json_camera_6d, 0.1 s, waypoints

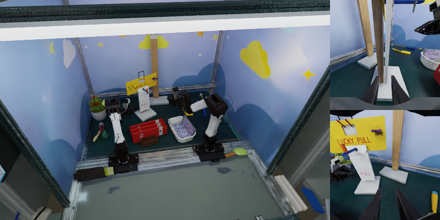R 39 -97 1465, -61 -36 70, 79 -33 52, 32. L -249 -24 1529, 79 -38 48, 61 50 -62, 26. Camera 1051, 0 -78 -62
{"right": {"position": [0.039, -0.097, 1.465], "rotation": [-0.046, -0.870, -0.491, 0.787, -0.334, 0.518], "gripper": 0.032}, "left": {"position": [-0.249, -0.024, 1.529], "rotation": [0.003, -0.782, -0.624, 0.610, 0.496, -0.618], "gripper": 0.026}}

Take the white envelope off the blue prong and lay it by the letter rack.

{"right": {"position": [-0.032, -0.119, 1.431], "rotation": [-0.040, -0.817, -0.575, 0.668, -0.449, 0.593], "gripper": 0.031}, "left": {"position": [-0.249, -0.025, 1.529], "rotation": [-0.001, -0.783, -0.623, 0.609, 0.493, -0.621], "gripper": 0.026}}
